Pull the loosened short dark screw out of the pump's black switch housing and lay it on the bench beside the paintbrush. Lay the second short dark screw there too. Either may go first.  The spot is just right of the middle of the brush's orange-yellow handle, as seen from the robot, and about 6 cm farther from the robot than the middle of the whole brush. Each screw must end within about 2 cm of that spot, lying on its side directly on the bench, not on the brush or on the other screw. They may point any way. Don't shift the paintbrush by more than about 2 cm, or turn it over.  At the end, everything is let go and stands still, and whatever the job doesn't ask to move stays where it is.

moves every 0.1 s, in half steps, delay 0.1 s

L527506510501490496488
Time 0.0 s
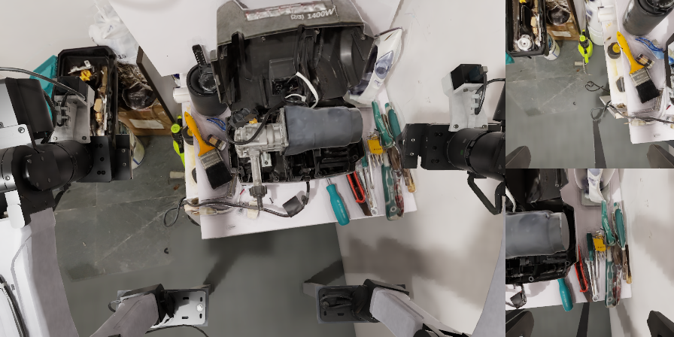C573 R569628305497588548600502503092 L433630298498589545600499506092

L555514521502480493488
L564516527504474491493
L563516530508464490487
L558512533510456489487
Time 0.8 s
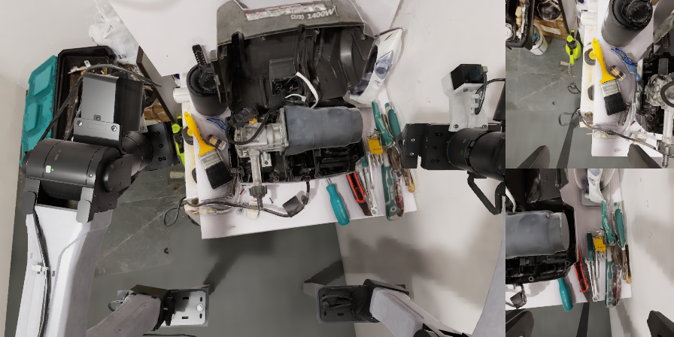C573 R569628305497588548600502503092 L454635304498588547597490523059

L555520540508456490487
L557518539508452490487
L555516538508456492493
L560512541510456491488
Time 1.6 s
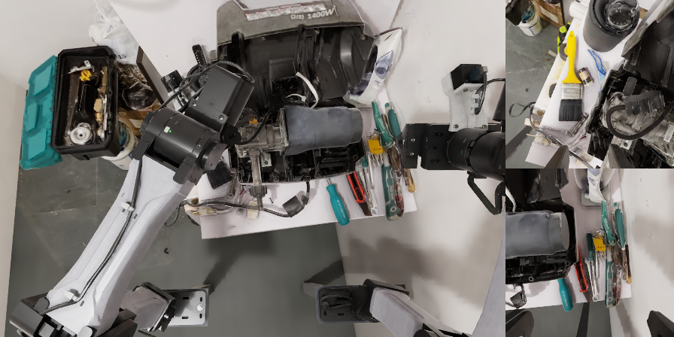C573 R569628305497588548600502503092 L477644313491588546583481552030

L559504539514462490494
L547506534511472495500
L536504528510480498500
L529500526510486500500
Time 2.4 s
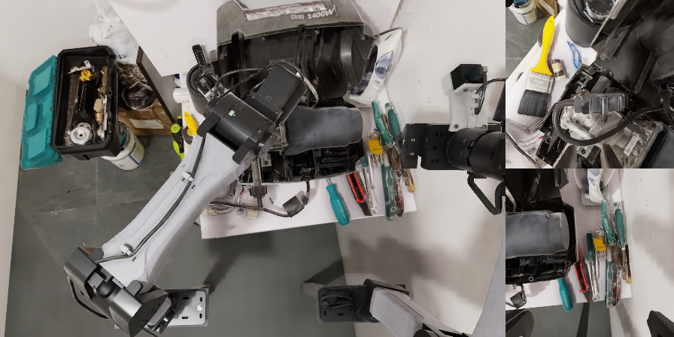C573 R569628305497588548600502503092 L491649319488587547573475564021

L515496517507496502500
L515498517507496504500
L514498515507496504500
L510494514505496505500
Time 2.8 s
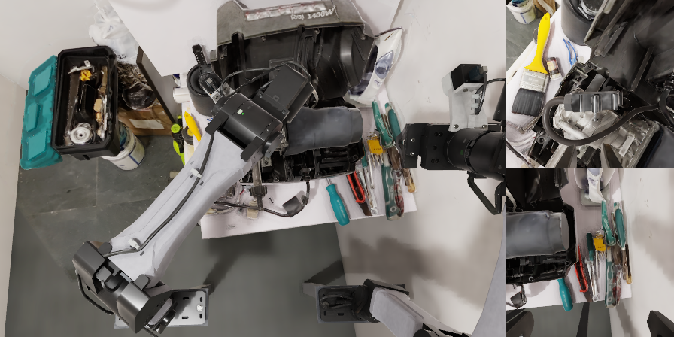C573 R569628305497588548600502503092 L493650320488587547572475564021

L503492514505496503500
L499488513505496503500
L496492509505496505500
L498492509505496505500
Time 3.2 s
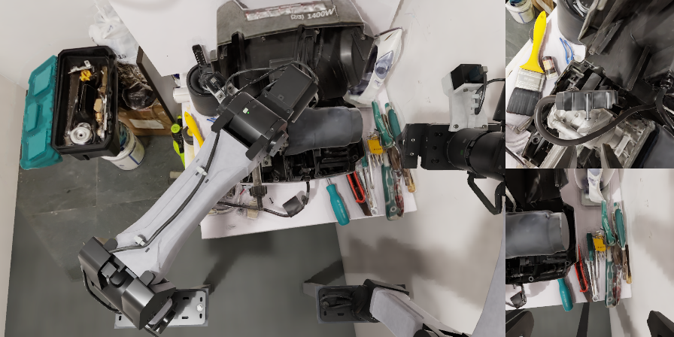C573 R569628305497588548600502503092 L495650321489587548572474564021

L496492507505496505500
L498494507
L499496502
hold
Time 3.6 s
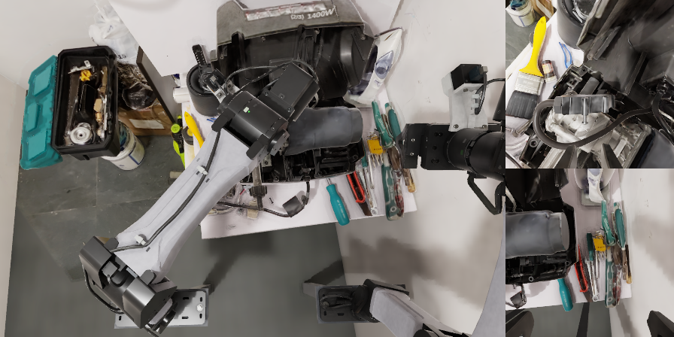C573 R569628305497588548600502503092 L494649322487586550571473565021

hold
L497502497
L497502497
L497502495
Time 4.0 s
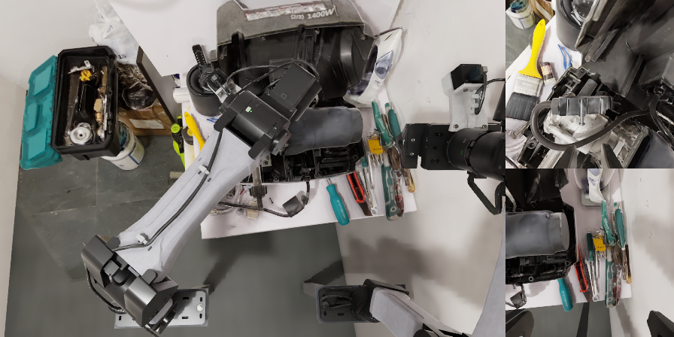C573 R569628305497588548600502503092 L495649323486585550571473565021

L497502497
L497502497
hold
L496512501
L495520503
L491528504
L491530506
L494524510
L495518514
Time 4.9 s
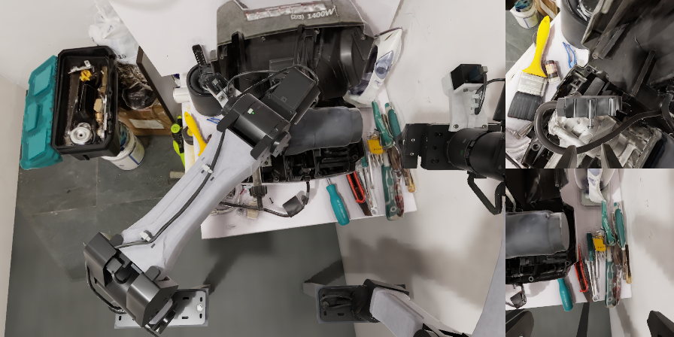C573 R569628305497588548600502503092 L494652322485586548572476565021

L493514514
L492512516
L490512517
L491510515
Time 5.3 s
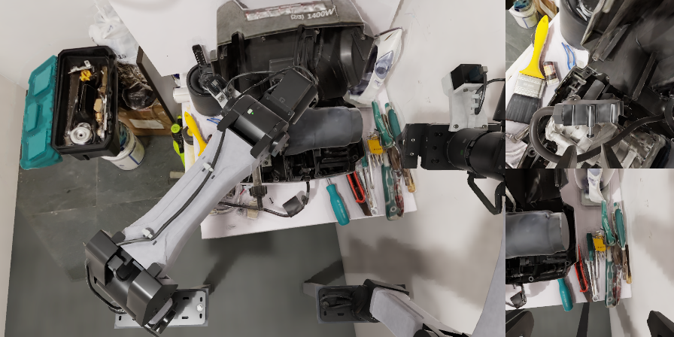C573 R569628305497588548600502503092 L493654323485586549571475566021

L494508510
L498504507
L498504507
L497506505
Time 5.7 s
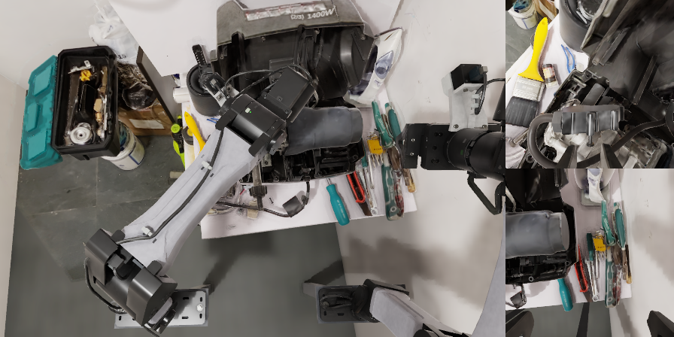C573 R569628305497588548600502503092 L493655324484586549571475566021

L497506505
L499504502
hold
L504494499
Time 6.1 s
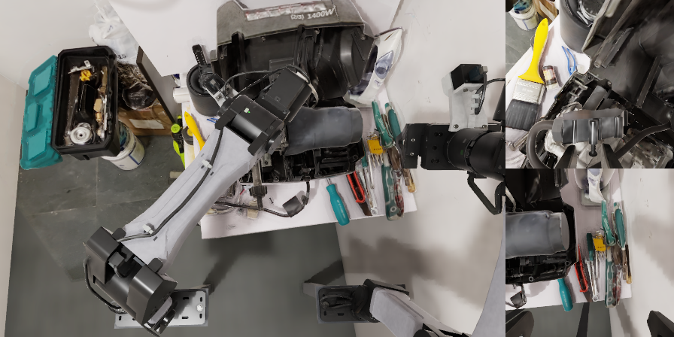C573 R569628305497588548600502503092 L492656325484586549572476565021

L503492497
L501492498
L499492496
L500492498
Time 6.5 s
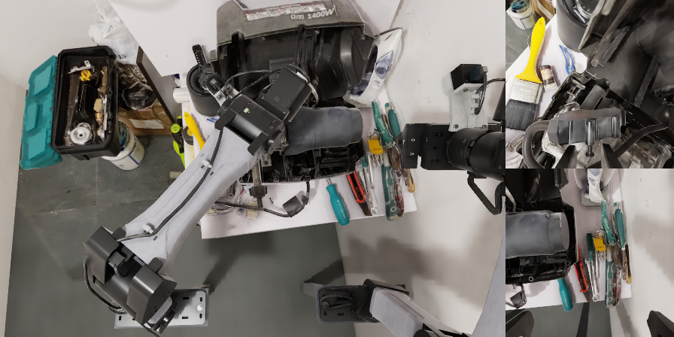C573 R569628305497588548600502503092 L493657325485586549572475565021

L500492498
L500496498
hold
hold
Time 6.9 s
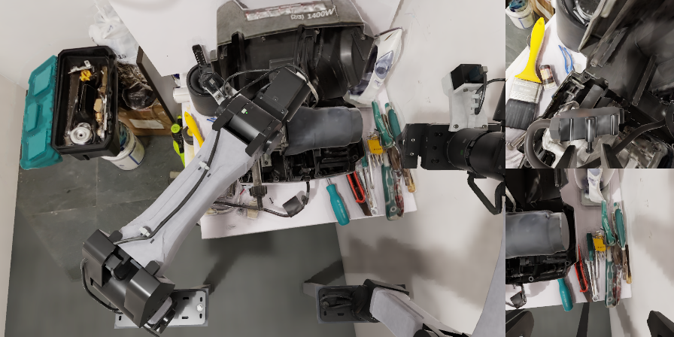C573 R569628305497588548600502503092 L493656325486586550572474565021

hold
L499498502500500500495
L497498505500500500495
L497498505500500500492
L499498502500500500493
L500498502500500500494
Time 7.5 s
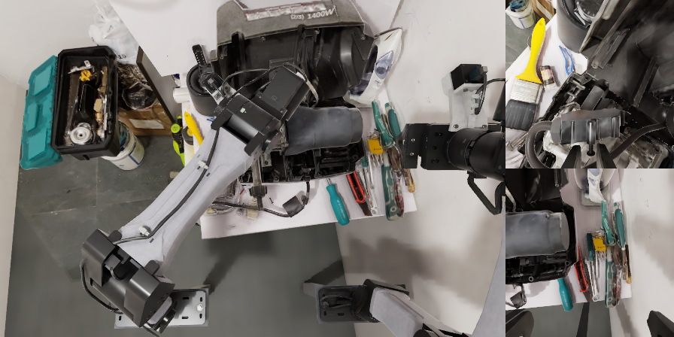C573 R569628305497588548600502503092 L492656325486586550572474565012

L502498501500500500495
L500498502500500500495
L500498500498500500495
hold
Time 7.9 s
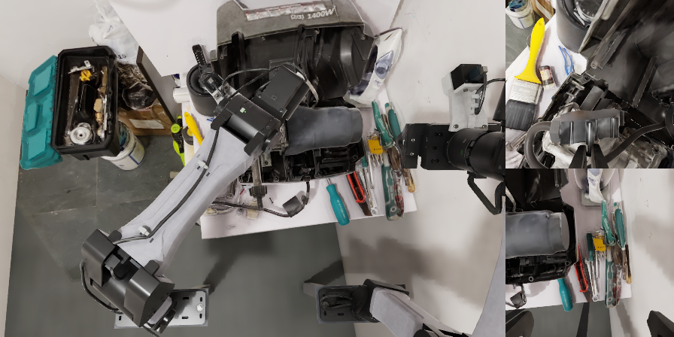C573 R569628305497588548600502503092 L492656325486586550572474565006

hold
L500498502500500500506
hold
hold
hold
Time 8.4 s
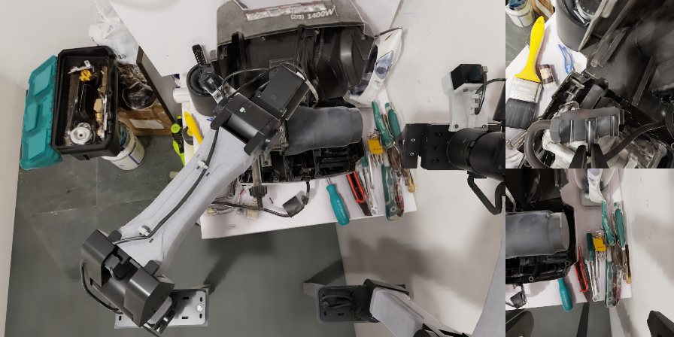C573 R569629305497588548600502503092 L492656325487586549572474565006

L499498502
L499498502
L499498504
L499498504
L499498502
L499498502
L497498503
L499498502
L499498502
L499498502
L499498502
L499498502
L499498502
L499498502
L499498502
L499498502
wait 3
L502498500
L505498497
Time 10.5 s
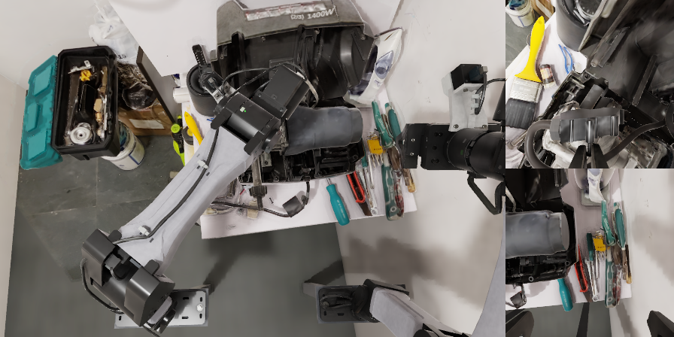C573 R569629305497588548600502503092 L492655325487586549572474565006

L508498492
L510498489
L511498485
L514500482
L516498480
L514502480
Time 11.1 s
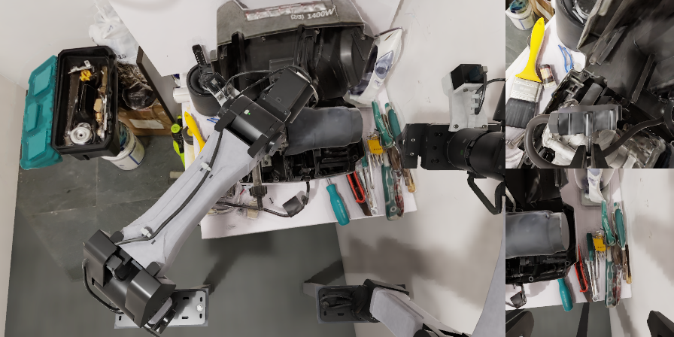C573 R569629305497588548600502503092 L493655324485585551572474564006

L509496477497500495500
L508488473498500490500
L502468468501502487500
L499450463506502484500
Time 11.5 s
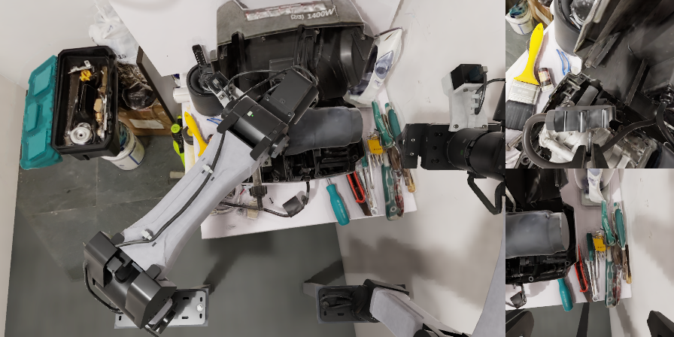C573 R569629305497588548600502503092 L494653325484583553572472564006

L470456462501510479500
L444474464494516477500
L426504467486524477500
L449526476483526480500
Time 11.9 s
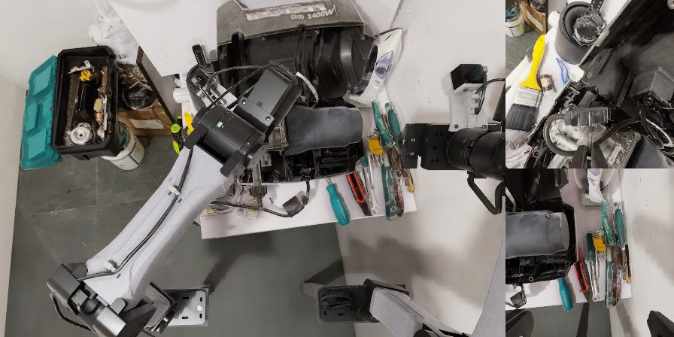C573 R569629305497588548600502503092 L486643322489580559570464562006

L468534479482534478500
L474534480481540474500
L461532477482544469500
L476522479487538472500
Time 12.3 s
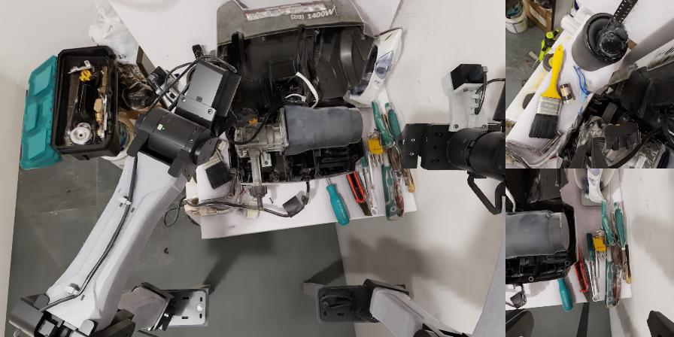C573 R569629305497588548600502503092 L472644321496584554571464561006

L490532486488542470500
L499550496490544469500
L494564501488542468500
L505574513491534473500
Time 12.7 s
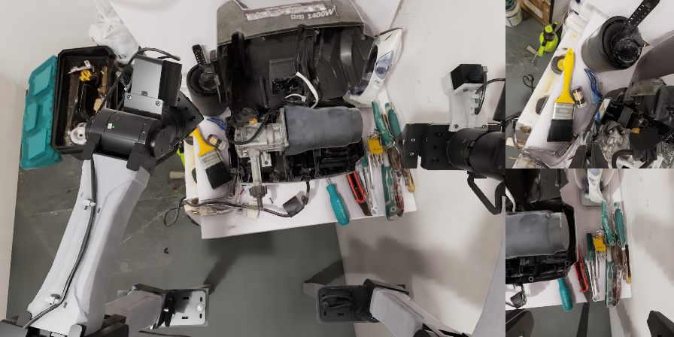C573 R569629305497588548600502503092 L460647322505586550574463556006

L531580527496530476500
L545598538497526478500
L545590532495522479500
L543588533497518478500
